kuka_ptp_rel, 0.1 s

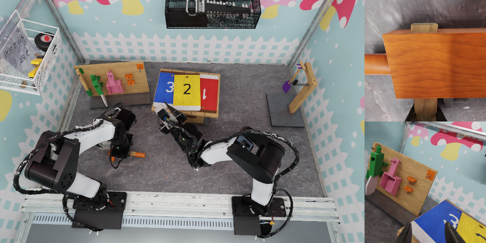R joints 58 105 43 67 23 -24, 316 73 207, 82 57 6, 51 -78 36, 37. L joints -19 85 40 -45 1 -103, 200 233 16, -1 0 -100, 99 -10 -1, 18. Camera -139 -19 922, 48 2 -87, 4 -100 0

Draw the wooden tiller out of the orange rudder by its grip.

R: PTP_REL {A1 0.22, A2 -0.44, A3 -1.11, A4 0.09, A5 -0.95, A6 -3.01}
R: GRIP(36.6)
L: PTP_REL {A1 0.15, A2 0.28, A3 3.38, A4 -3.58, A5 0.93, A6 0.61}
L: GRIP(0.0)
